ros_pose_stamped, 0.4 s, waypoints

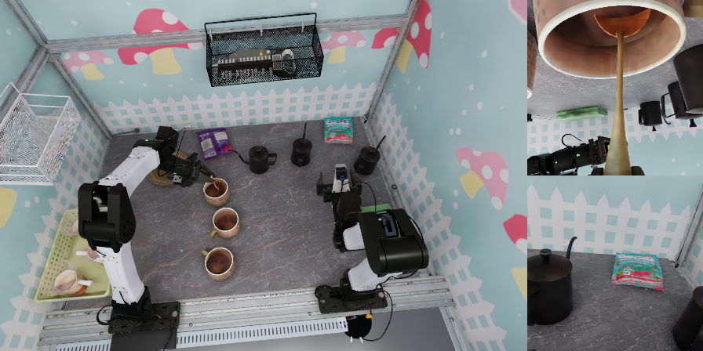R 363 -318 141, 99 -11 -10, -9 -99 15, 94. L 392 100 137, -1 -75 -66, 99 -12 12, 16. Camera -137 -48 933, 55 -3 -84, -8 -100 -2
right_pose: {position: {x: 0.3633, y: -0.3181, z: 0.1410}, orientation: {x: 0.742, y: 0.014, z: 0.665, w: 0.085}}
right_gripper: {position: 0.0936}
left_pose: {position: {x: 0.3921, y: 0.0997, z: 0.1369}, orientation: {x: 0.698, y: 0.585, z: -0.269, w: 0.313}}
left_gripper: {position: 0.0164}

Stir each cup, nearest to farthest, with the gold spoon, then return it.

right_pose: {position: {x: 0.3634, y: -0.3180, z: 0.1411}, orientation: {x: 0.742, y: 0.014, z: 0.665, w: 0.085}}
left_pose: {position: {x: 0.3727, y: 0.0851, z: 0.1386}, orientation: {x: 0.701, y: 0.580, z: -0.268, w: 0.316}}
left_gripper: {position: 0.0000}
